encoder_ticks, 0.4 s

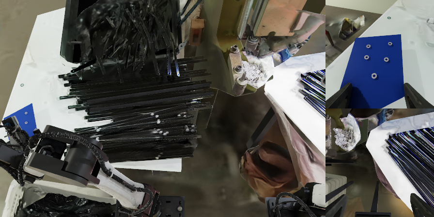R joints -12 77 98 -84 -6 -11, 273 -269 307, 45 2 -89, 2 -100 -1, 94. L joints 75 116 57 16 38 30, 221 649 38, 75 39 -54, 47 -88 1, 75. Camera -160 190 963, 47 1 -88, 1 -100 0
1914,2922,3158,1087,1974,1919,94,2901,3373,2696,2226,2484,2389,75

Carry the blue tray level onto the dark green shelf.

1914,2922,3158,1087,1974,1919,94,2908,3262,2691,2122,2497,2404,56
